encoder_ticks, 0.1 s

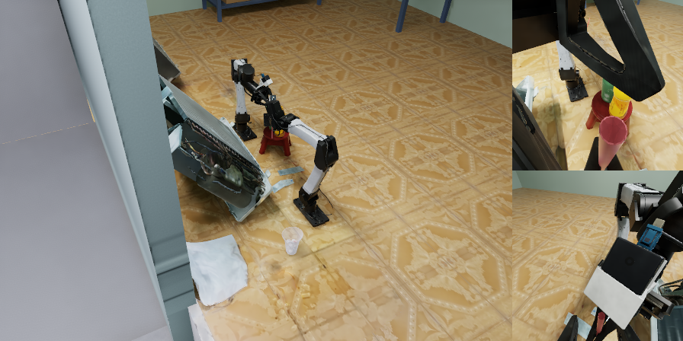R joints 74 78 94 -40 -35 -15, 14 0 422, -34 88 -33, 93 37 1, 37. L joints -74 72 76 -32 35 15, 10 8 351, -34 -86 -39, -93 36 2, 4. Camera 871 1538 1460, -34 -69 -64, -89 45 0
2886,2935,3117,1593,1650,1872,37,1210,2873,2916,1686,2441,2218,4

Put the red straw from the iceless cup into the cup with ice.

2805,2898,3145,1472,1573,1823,38,1304,2784,2951,1570,2479,2249,0
